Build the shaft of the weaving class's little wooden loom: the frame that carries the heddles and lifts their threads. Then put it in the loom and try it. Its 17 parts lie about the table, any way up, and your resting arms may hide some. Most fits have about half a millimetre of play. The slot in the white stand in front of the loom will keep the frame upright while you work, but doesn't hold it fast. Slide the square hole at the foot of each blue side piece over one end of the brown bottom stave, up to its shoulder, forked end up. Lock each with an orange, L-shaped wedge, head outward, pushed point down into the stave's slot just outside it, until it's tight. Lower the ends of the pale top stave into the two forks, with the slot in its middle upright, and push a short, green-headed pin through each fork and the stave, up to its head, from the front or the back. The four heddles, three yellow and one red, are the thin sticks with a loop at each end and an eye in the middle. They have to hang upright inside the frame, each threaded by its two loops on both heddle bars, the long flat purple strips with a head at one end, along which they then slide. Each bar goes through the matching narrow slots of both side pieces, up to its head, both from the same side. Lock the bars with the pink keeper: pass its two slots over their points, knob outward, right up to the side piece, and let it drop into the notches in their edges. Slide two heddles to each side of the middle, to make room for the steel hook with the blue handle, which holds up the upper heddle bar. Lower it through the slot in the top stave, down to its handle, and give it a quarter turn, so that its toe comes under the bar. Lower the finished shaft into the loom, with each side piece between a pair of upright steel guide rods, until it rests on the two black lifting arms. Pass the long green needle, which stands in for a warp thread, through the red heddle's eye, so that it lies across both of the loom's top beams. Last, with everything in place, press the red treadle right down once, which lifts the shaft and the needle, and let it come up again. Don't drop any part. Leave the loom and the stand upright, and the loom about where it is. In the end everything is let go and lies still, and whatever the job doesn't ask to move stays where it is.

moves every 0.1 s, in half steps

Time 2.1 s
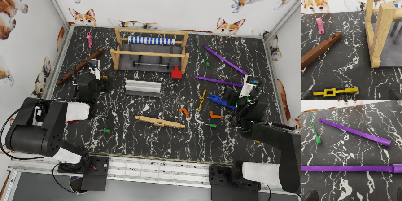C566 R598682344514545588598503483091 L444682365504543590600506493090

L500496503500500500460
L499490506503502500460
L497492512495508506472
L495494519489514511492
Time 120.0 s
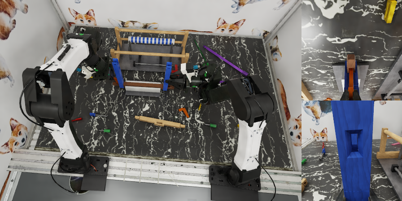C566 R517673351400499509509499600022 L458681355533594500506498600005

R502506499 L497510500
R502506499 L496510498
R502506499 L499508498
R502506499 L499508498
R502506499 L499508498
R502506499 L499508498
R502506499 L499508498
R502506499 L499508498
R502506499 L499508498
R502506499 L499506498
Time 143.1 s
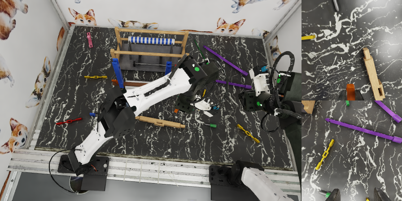C566 R589655322494580559599498513033 L537675314512598487456494410010

R472474494506478478486 L493452485483442488490
R470472491506474472500 L493454485483442491490
R468468485510472467500 L493454485483442491490
R464464480510470464500 L493456485480442490490
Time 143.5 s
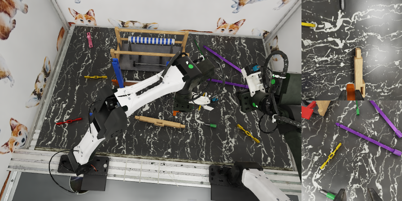C566 R582649322493576564595486527026 L535671312517597483481486403010

R464462477512468463500 L489458483480442490490
R469460476513468462500 L491456485478442492490
R471460472515470461500 L492456483478442492490
R471460469515470461500 L493458485478442492490
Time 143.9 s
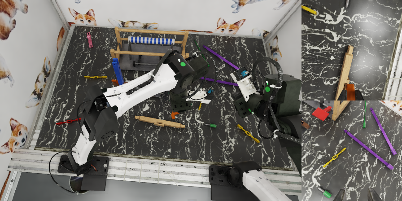C566 R574641318491570570585468542026 L531666310522595479507477403010

R473458468516470462500 L491462482477444493490
R478458469519472462500 L491462482477444493490
R477464467518472461500 L491462482477444493490
R477468467518472461500 L491460482475444494490
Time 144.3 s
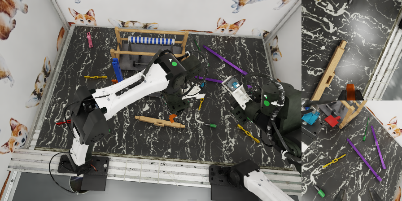C566 R567633313487563577570451552026 L527663307528593475532467411010

R475474468518472461500 L491460482475446494490
R475478471518474461500 L489462483474446495490
R472490474515474461500 L488466481475446497490
R470500478514474459500 L488468481473446498490
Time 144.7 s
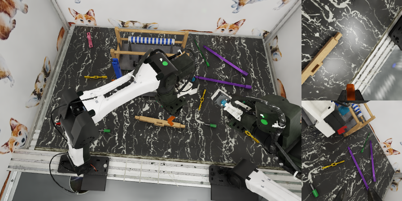C566 R559629307480557580550436558026 L524660304533590472553457427010

R466516479511474456500 L490468480473448498490
R460528481510474454500 L490468480472448496490
R452536481513476455500 L491480485476456498490
R448542485513478455500 L490490487480464500490
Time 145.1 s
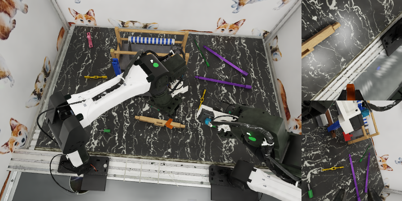C566 R549630302474556579527426562026 L520657301537587469569451446010

R444546483514478456500 L498494494486476498490
R442542481517480459500 L503494498493486498490
R443544476519480460500 L508488501498492494490
R444546473522480460500 L508486501499494493490
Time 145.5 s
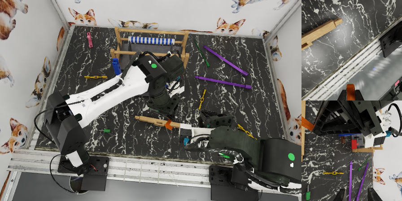C566 R538636296470557577502420560026 L520658301538587467573450453010

R468534485519490470500 L508486501499496493490
R470530481521490471500 L507488499501496494490
R466530473524486472500 L506488501502498493490
R458534459527478469500 L506488501502498493490
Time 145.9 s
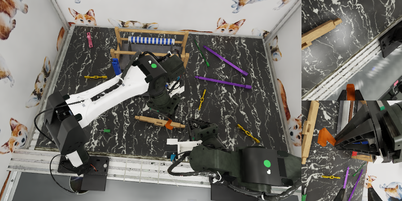C566 R530641290468555577485417553026 L520658301538586467573450454010

R462538461528480468500 L506488501502498493490
R477530477526486475500 L506488501501498494490
R484520482525490480500 L506488501501498494490
R488516484523490484500 L506488501501498494490
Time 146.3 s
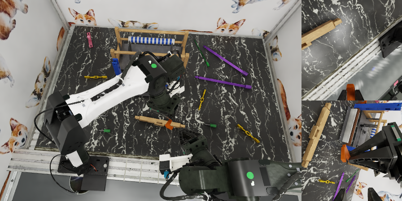C566 R524645284465551578471415543026 L520658301538586467573450454010

R487516483523490484500 L506488501501498494490
R489518486521492484500 L506488501501498494490
R496514495517496487500 L506488501501498494490
R501516504516500488500 L504490502504498495490
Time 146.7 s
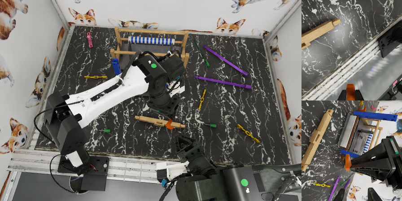C566 R521646281461549578466413537026 L520658301539586467573449454010

R505520514513502487500 L504492502
R505524516512502486500 L501494502
R503526518511500484500
R503528518511500484500
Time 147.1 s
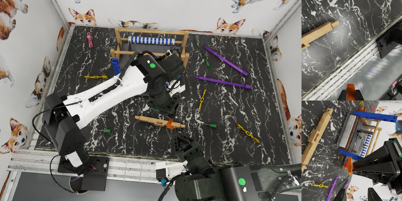C566 R521647282462547579464413535026 L520657301540586468572448454010

R504526515509500485500
R505522509506500488500
R505518506505500491500
R504518505505500491500
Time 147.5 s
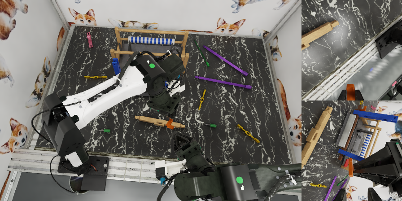C566 R520648283462547580463413533026 L520656301541585468572448454010

R506518505505502491500
R508518504504502489500
R508518504504502489500
R509518505504502489500
R509518505504502489500
R508518504504502489500
R508518504504502489500
R509518505504502489500
R509518505504502489500
R508518504504502489500
R508518504504502489500
R509518505504502489500
R509518505504502489500
R509518505504502489500
R508518504504502489500
R508518504504502489500
R508516504505502491500
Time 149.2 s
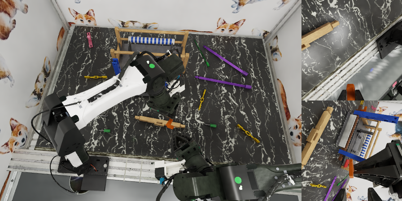C566 R520648283462547580462414533026 L520657301541586468572449454010

R509514505504502492500
R509514505504502492500
R509512505504502492500
R508512504504502492500
R508512504504502492500
R508512504504502492500
R508512504504502492500
R508512504504502492500
R508512504504502492500
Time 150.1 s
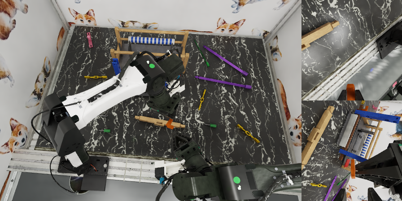C566 R520649283463548580461414533026 L520657301541586468572449454010

R508508504504502495500
R507502502
R505500504
R505498504
R505498504
R504498502
R505498504
R504500502502500499500
R503502500499500498500
R496502505
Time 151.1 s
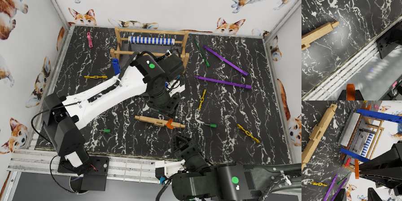C566 R521650283464548580459415533026 L520657301541586468572449454010

R491502512503500500500
R489508521
R482512526504500499500
R480514526
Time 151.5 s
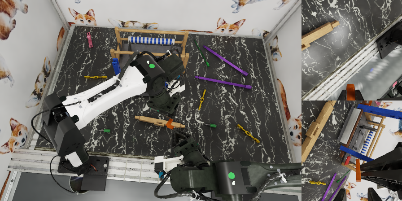C566 R521652287467547582458415532026 L520657301541586468572449454010

R475510520500496503500
R477508516498494504500
R479504512498492504500
R480504510499494506500
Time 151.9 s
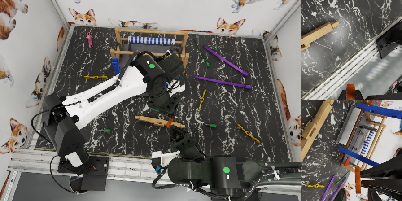C566 R519654290467547582458415532026 L520657301541586468572449454010

R483506511499496506500
R484504512
R486502511
R486500505
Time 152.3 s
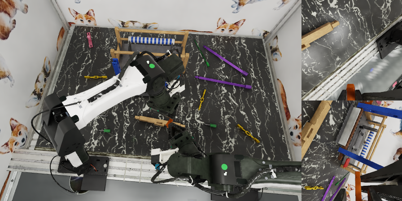C566 R519655293467547582459415532026 L520657301541586468572449454010

R487500500
R490500497
R490500497
R493500498
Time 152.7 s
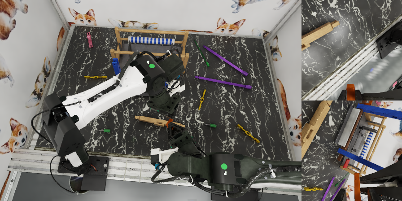C566 R518655293467547582459415532026 L520657301541586468572449454010

R493500498
R493500498
R493498498500498503493
R492498499500498503493
R492498499
R492498499
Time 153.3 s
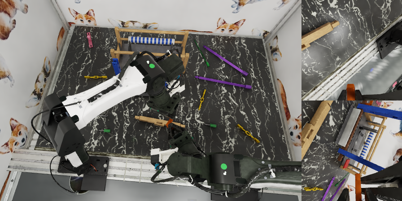C566 R518655293467547582458415532019 L520657301541586468572449454010

R493498498
R493496498
R493498498498498504495
R493498498500500503495
R493498498
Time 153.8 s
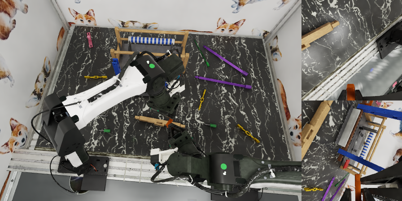C566 R518656293467547582458415532015 L520657301541586468572449454010

R494496499
R496494501
R496494501
R494494499499500506485
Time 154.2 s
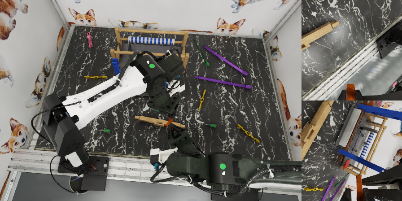C566 R518656293467547582458415532010 L520657301541586468572449454010

R496494498499500506485
R499498498498498501495
R499498498498498501495
R499496498498500501494
R498496497
R498496497
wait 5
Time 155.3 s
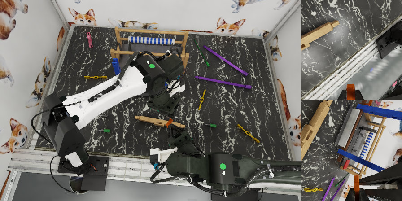C566 R518655293467547582459415532006 L520657301541586468572448454010

hold
hold
hold
L501500502500500500520
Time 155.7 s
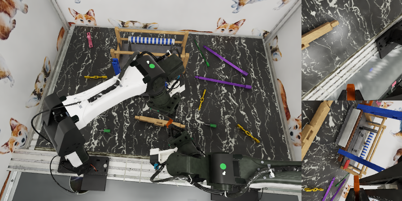C566 R518655293467547582459415532006 L520657301541585468572448454012

L501500502500500500520
L501500502500500500516
R496498501
R496498501
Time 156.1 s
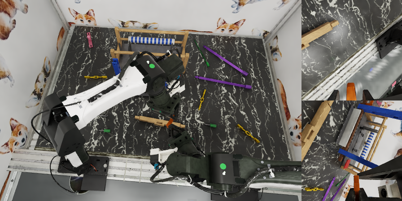C566 R518656293467548582458415533006 L520657301541585468572448454029

R497496502
R497496500 L501496502
R497496500 L502492503502504499500
R497496500 L495482504
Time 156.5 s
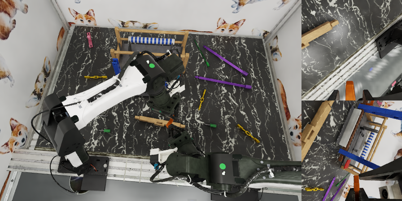C566 R518656293467548582458415533006 L520656301541585468572448454029

R498496501 L487476503500506500500
R498496501 L479470509
R498496501 L474464512
R498496501 L477466516498502501500
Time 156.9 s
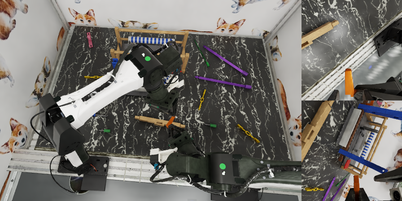C566 R518656293467548582458415533006 L518650303542586469572448453029

R497496500 L480474513497500502500
R497496500 L485490507
R498496501 L493500501495502504500
L497508500495502504500
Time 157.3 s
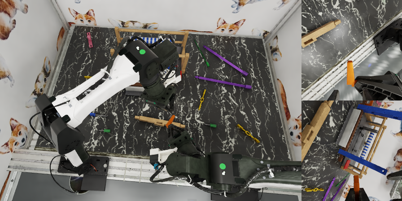C566 R518655293467547582459415533006 L516646304541586469572449454029

L503508500
L504508502
L504508502
L504510502
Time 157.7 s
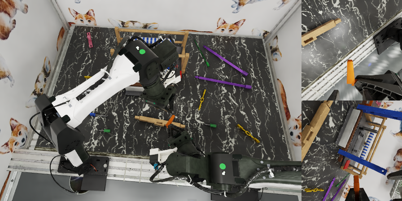C566 R517655293467547582459415533006 L515646304541586469573449454029

L505510504
L505510504
L505510504
L505510504
L505510504
L504508502
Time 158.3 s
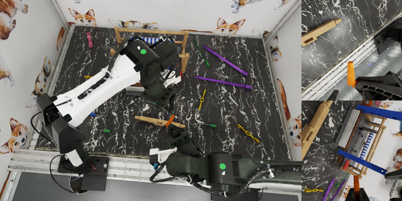C566 R517655293466547582459415532006 L516647304540586469573449454029

L503504500
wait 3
R500490500500500503494 L498494501502500499500
R500480500 L494488502506500498500
R507484502496496495494 L478486520512494503516
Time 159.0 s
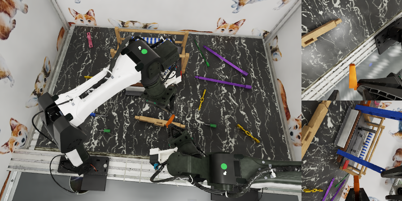C566 R517654293465546582460414532006 L516647304540586469573449454033

R515492506493492485494 L460486536519488508516
R526504510489490476494 L440484557525482513509
R533510510487490470494 L428478564528480516500
R526512505486490473494 L438476551525484513500
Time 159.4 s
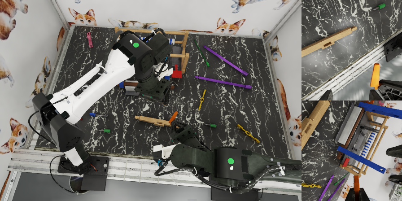C566 R520652295467552579454418535006 L509647313537590479579457457045

R528512501486488473494 L434476549525484513500
R534514501484486472494 L430478550525482516500
R540512502482486471494 L421476559526478518500
R542510502479486470494 L418474564528476519500
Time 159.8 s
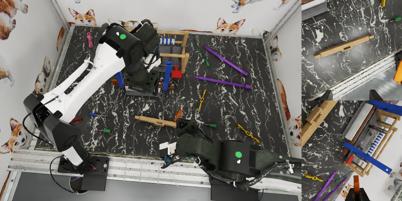C566 R525652297470560574445426538006 L500645322532594491586467462045

R540512499475486471494 L418474561530478519500
R542516498472486471494 L418474561529478521500
R539520498468488475494 L419478563527478522500
R536524495463488478494 L420482567524476522500
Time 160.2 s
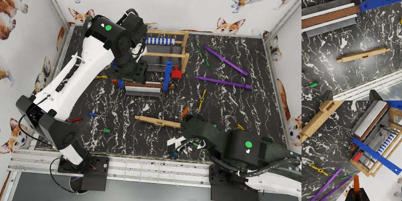C566 R531651300474570566438435544006 L489643332525597504593478470045

R534528494461488479494 L422490569523476523500
R521528488468488482494 L442496550516482521500
R520526487465490487494 L442494550516484521500
R521520488460492491494 L439494555516482521500
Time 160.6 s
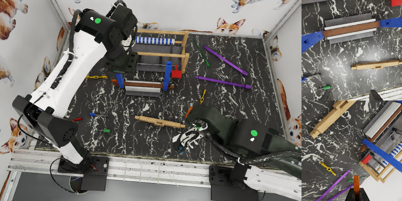C566 R535652301476580556434445551006 L480641340517598514596487477045

R521516491458494495494 L435492556516480521500
R525512493453496501494 L429492562519478521500
R524512489448494505494 L433490564520478520500
R523504490444496513494 L444504551515482516500
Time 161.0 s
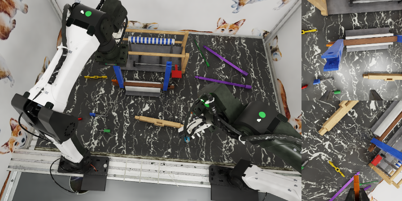C566 R540651306476587542439452563006 L471640348508597522599495487045

R516498488445496520494 L455518540511486511500
R510492487445498527494 L472518526506492508500
R507488487446500532494 L484516515503496508500
R505482491450500536494 L490504513506498505500
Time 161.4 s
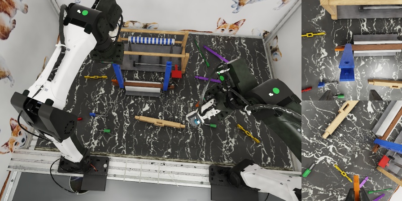C566 R544647310466590527449458575006 L467642351505597523600497491045

R504478492452502540494 L493504511505498506500
R504474495456504542494 L492504509505498506500
R502470499460504546494 L491504507505496506500
R502466506462506549494 L492504509505496506500
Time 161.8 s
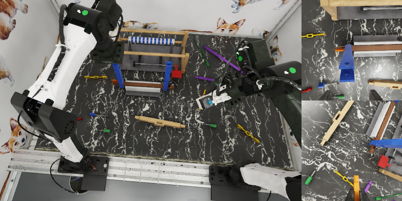C566 R549641316451585519463460584006 L467642351505597524600497491045

R503462513465508553494 L492506509504496505500
R503458520469510555494 L493504508504498505500
R504456525473512556494 L492504506504498505500
R507456532474516558494 L492504506504498505500
